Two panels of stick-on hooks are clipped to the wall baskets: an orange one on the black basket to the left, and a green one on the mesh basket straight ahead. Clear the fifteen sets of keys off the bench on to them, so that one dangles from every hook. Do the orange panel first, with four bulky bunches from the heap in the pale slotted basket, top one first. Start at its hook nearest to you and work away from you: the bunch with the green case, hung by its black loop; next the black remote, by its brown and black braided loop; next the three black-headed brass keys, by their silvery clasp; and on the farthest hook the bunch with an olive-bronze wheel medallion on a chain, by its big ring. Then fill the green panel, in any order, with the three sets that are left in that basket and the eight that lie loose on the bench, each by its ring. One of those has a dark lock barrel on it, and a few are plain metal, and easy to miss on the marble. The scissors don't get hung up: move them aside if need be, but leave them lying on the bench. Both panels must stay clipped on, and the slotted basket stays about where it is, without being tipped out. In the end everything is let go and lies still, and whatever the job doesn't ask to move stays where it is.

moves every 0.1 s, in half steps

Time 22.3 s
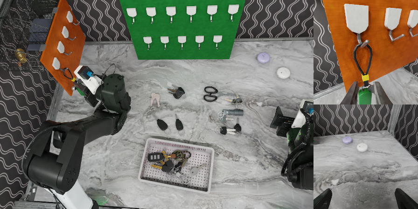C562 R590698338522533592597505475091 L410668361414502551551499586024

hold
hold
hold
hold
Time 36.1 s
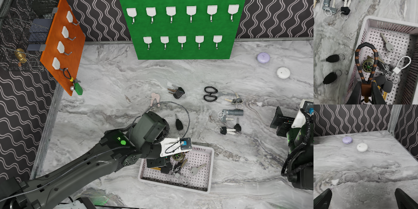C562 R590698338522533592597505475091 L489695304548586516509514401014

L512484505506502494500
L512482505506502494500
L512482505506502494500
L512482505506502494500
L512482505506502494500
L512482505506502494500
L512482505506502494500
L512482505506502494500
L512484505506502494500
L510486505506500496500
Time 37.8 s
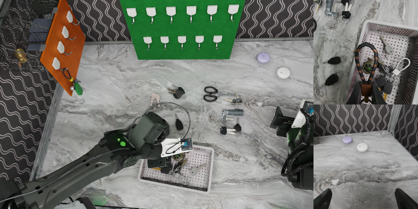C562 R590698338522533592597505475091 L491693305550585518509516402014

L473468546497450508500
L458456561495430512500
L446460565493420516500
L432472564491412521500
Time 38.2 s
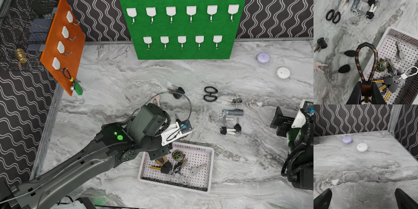C562 R590698338522533592597505475091 L489685312544585530531517407014

L424484565489408523500
L420490563489406523500
L418488563493406520500
L416486563499406518500
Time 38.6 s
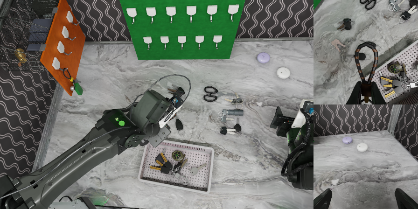C562 R590698338522533592597505475091 L482679322524588542566517427014

L414484563503406518500
L414484563507406518500
L414482565511406519500
L412482564517406519500
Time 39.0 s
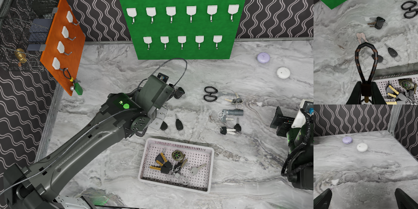C562 R590698338522533592597505475091 L473673334498586552592522466014

L410482564521408519500
L406480562525410518500
L406478564529410518500
L406476564533412520500
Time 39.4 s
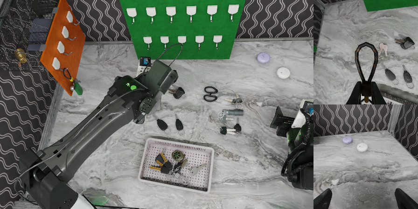C562 R590698338522533592597505475091 L464668345474578556596525510014

L406476562537414520500
L404476560541418521500
L402474560546422523500
L404472560550426525500
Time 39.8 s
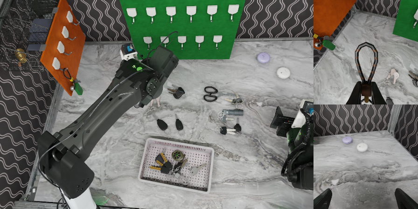C562 R590698338522533592597505475091 L455663356451566557584520550014

L406470562554428527500
L406470562558432528500
L408468562560436528500
L403474556556444531500
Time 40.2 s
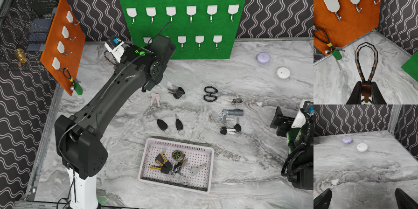C562 R590698338522533592597505475091 L445660368430547554562503578014

L405476554552450531500
L403490544536464530500
L402502540526476526500
L406514530511486523500
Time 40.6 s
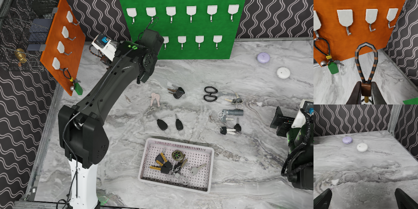C562 R590698338522533592597505475091 L432662375419533548548491587014

L413512523505492520500
L429492516507496516500
L442486508507496514500
L460484502503496512500
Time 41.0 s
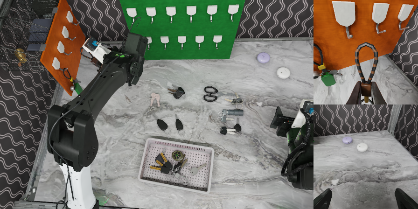C562 R590698338522533592597505475091 L423665378418530548547490588014

L474486498499496512500
L480488493497496512500
L479492487495494512500
L479494485493494512500
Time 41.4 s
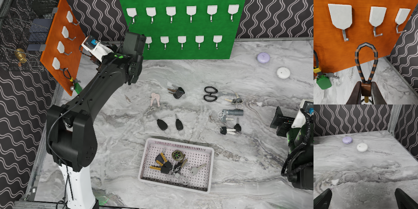C562 R590698338522533592597505475091 L423664380418529550548487587014

L477492483493494512500
L477492483493494512500
L477494483493494512500
L477492481493494510500
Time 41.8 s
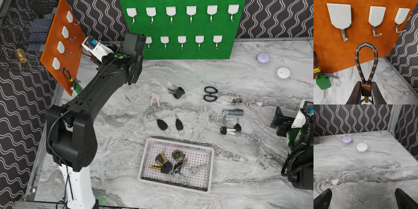C562 R590698338522533592597505475091 L423664380418529550548487587014

L477492481493494510500
L477492481493494510500
L477492481493494510500
L477492481493494510500
L477492481493492510500
L477492481493494510500
L479492483493494510500
L481492485495494510500
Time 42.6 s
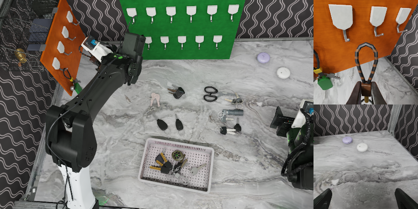C562 R590698338522533592597505475091 L422664380418529550548488587014

L481492485495494510500
L481492485495494510500
L481492485495494510500
L481492487495494510500
L481492487495494510500
L483494487497494508500
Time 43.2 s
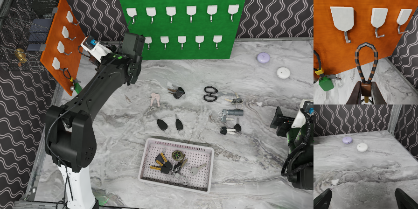C562 R590698338522533592597505475091 L422664379417528549548489587014

L487494489497494508500
L487496489497496508500
L487494489496496506500
L489496491496496506500
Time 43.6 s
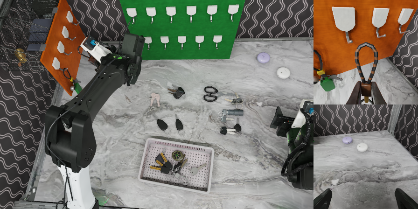C562 R590698338522533592597505475091 L421664379417528548548490587014

L490494493496496506500
L490494493498496506500
L490494493498496506500
L490494493498496506500
L490494493498496506500
L490494493498496506500
L490494493498496504500
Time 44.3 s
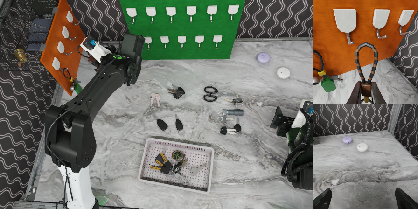C562 R590698338522533592597505475091 L421664379417527548547491588014

L492496495
L496498494
L498498496
hold
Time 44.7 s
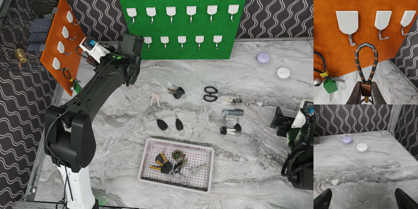C562 R590698338522533592597505475091 L420664378416526547547492588014

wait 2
L494498498
L488498497500496500500
L482498497
L480500497498496500500
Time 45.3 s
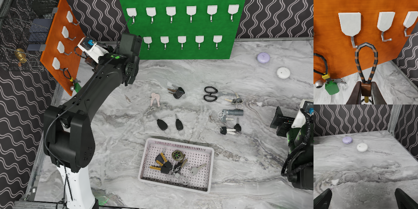C562 R590698338522533592597505475091 L418663378415526546545493589014

L486500499
L492502499
hold
hold
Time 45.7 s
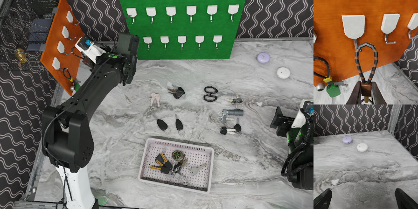C562 R590698338522533592597505475091 L417663377414526545544493589014

hold
hold
hold
hold
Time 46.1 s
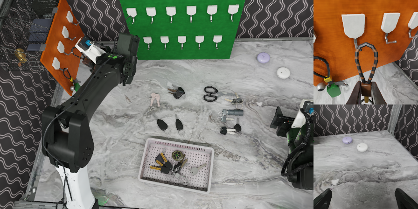C562 R590698338522533592597505475091 L417663377414526545544493589014

hold
hold
L496502500500498500500
L490502501
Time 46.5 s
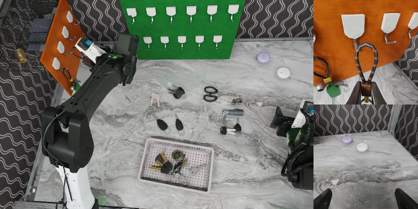C562 R590698338522533592597505475091 L416663377414526544544493589014

L484504501500496500500
L486504501
L486506501498496500500
L488508499
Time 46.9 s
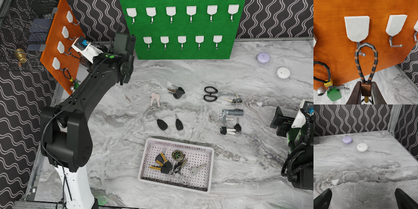C562 R590698338522533592597505475091 L414663377413526543542493590014

L486510499498496500500
L490510499
L494512500496498500500
L496518500
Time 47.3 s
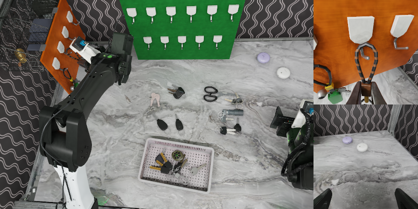C562 R590698338522533592597505475091 L412664377413526541541493591014

L496522500494498502500
L496526500492498502500
L496528502492498502500
L496532502490498503500
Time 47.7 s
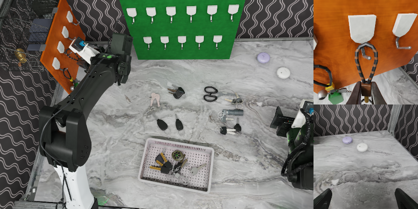C562 R590698338522533592597505475091 L411664377413526541541494591014

L498532502492498502500
L498532502492498502500
L500532502492498502500
L500532502490498503500
L500532502490498503500
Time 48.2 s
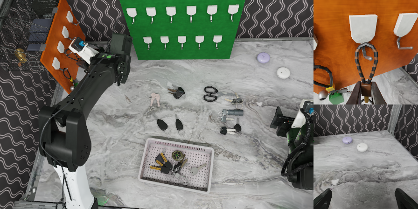C562 R590698338522533592597505475091 L411664377412526540540495591014

L500530502492498502500
L500530504492500502500
L500530506494500502500
L500530506494498502500
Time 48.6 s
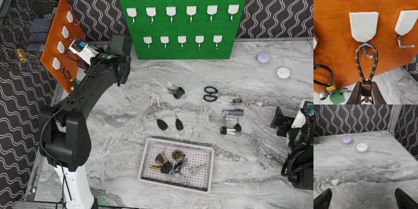C562 R590698338522533592597505475091 L411665376412526540540495591014

L502526506494498502500
L502526506494498500500
L502524506
L502524508
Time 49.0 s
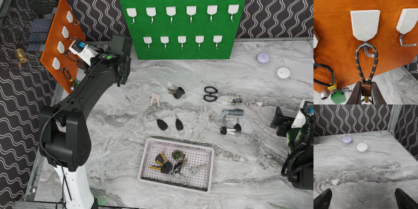C562 R590698338522533592597505475091 L410665376412527540540496592014

L502524508
L503522510
L503522510
L503522510
L503524510
L503524510
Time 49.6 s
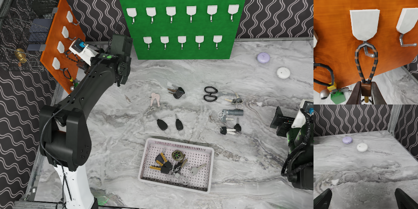C562 R590698338522533592597505475091 L411665376412527539540496592014

L502522508
L502518506
L502516506
L502516506
L502516508
L502516508
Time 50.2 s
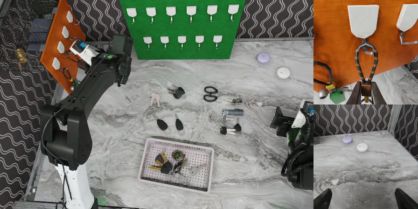C562 R590698338522533592597505475091 L411666376412527539540497592014

L502514506
L500512504
L500510504
L502510504
L502510504498500502514
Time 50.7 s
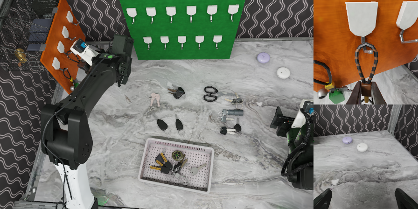C562 R590698338522533592597505475091 L411667376412527539540497592016

L502510504498500502514
L500510504498500502509
L500510504
L502510504
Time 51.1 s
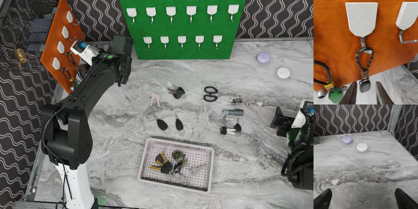C562 R590698338522533592597505475091 L411667377412527539540497592027

L500510502
L500510502
L500512502
L500512502
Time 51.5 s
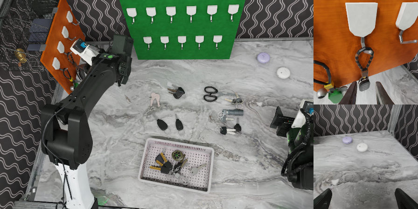C562 R590698338522533592597505475091 L411667377412527539540496592027

L502512502
L500512502
L500512502
L500512502
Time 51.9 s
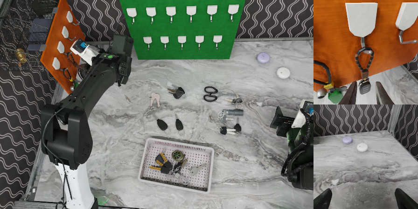C562 R590698338522533592597505475091 L411667377412527539540496592027

L500512502
L500512502
L500512502
L500510500
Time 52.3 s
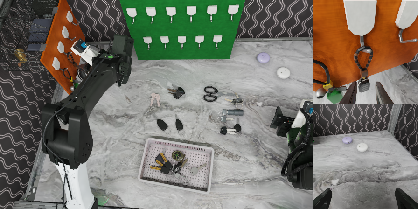C562 R590698338522533592597505475091 L411667377412527539540497592027

L500508500
hold
hold
L523486491
L547468483
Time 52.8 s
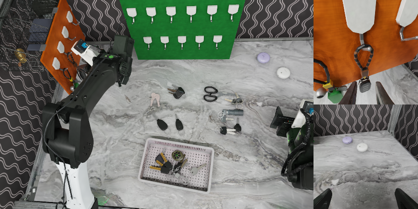C562 R590698338522533592597505475091 L411667377411527538539498592027

L567456476496504498500
L580452465492506499500
L575470447476514498500
L564488436462520498500
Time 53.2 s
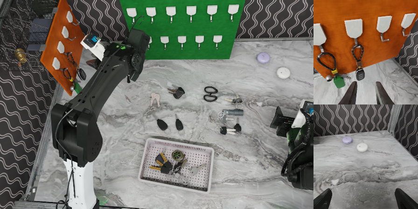C562 R590698338522533592597505475091 L423660375414528542544500590027

L555508424444530497500
L557510418435538490500
L559502414433546486500
L563500416433550484500
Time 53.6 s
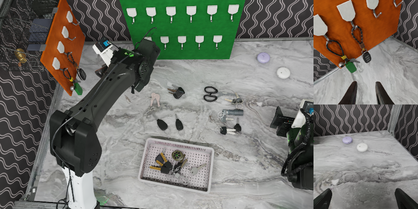C562 R590698338522533592597505475091 L432663365422541546558524577027

L565510418431556486500
L567518420431560488500
L567526420431566490500
L567524420435568490500
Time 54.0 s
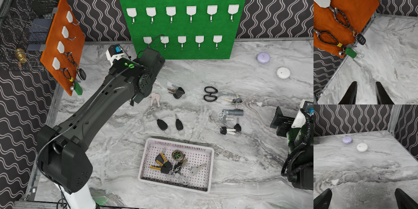C562 R590698338522533592597505475091 L439665356434557549575542552027

L569522422439570490500
L571520423443572490500
L571522423447576489500
L571522423449578489500
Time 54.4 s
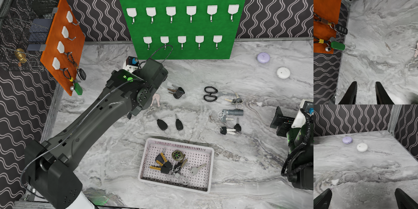C562 R590698338522533592597505475091 L449670344453573549585552505027

L573520425455580487500
L578518427457582487500
L578520427461582486500
L578520427463584484500
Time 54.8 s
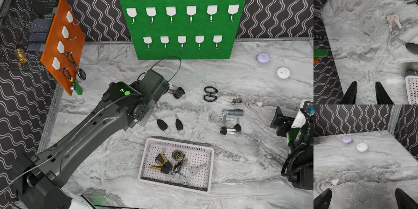C562 R590698338522533592597505475091 L458674335471584546580547463027

L577522425467586484500
L577520425469588482500
L581518425473588482500
L584516427475590480500
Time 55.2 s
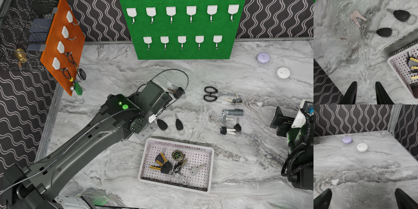C562 R590698338522533592597505475091 L465679326488591539562538431027

L584518427479590477496
L581516425481592477500
L581514425484592475500
L585512425486592473500
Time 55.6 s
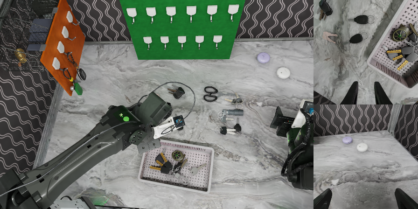C562 R590698338522533592597505475091 L474685315507596528525526407024

L585512425490592469500
L585510425492592468500
L585508423494594464500
L587506424496594462500
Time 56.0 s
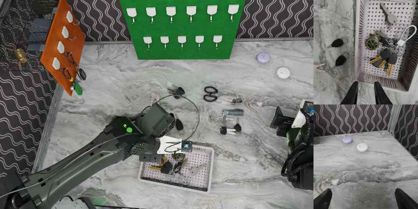C562 R590698338522533592597505475091 L481690306521596518491520402024

L585506423496592460500
L583504423498590460500
L574508431494578464500
L564512438492566470500
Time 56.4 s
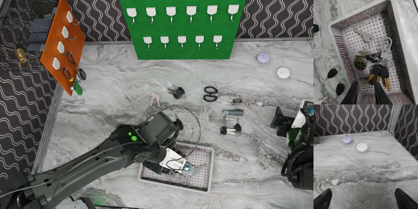C562 R590698338522533592597505475091 L490695297536593503452522415024

L549524451487546481500
L535534458481530489500
L524538462480518495500
L518538465478512497500
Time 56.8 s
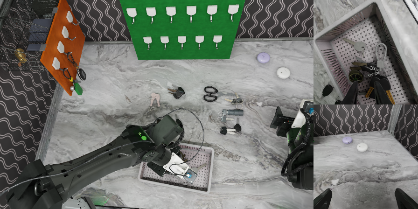C562 R590698338522533592597505475091 L492702294534594495442517420024

L516538467478510499500
L514540467476508501500
L516524469480506497500
L518504471484506493500
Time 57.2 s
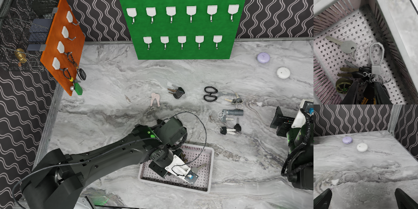C562 R590698338522533592597505475091 L491710293527596489440508420024

L520488473487504487500
L520486473487504487500
L520486473487504487500
L520486473487504487500
L520486473487504487500
L518486471487504489500
L518486471487504489500
L518486471487504489500
L518486473487504489500
L518486473487504489500
L518486471487504489500
L518486471487504489500
L518486471487504489500
L518486471487504489500
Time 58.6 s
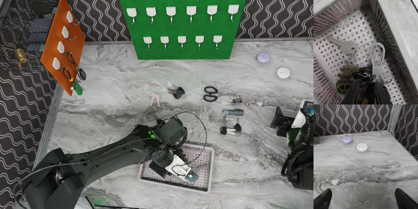C562 R590698338522533592597505475091 L491710293528595489440508421024

L518486473487504489500
L516486475487504489500
L513488481491502491500
L509490485492502493500
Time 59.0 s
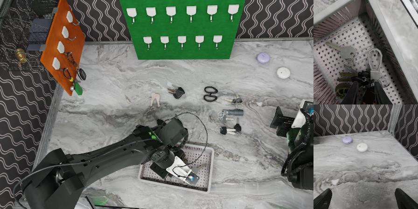C562 R590698338522533592597505475091 L493710292530595486439508421024

L509490487494502492500
L509490487494502492500
L509490487494502492500
L507490488494502494500
L507490488494502494500
L507490488494502494500
L507490488494500494500
L507490488494500494500
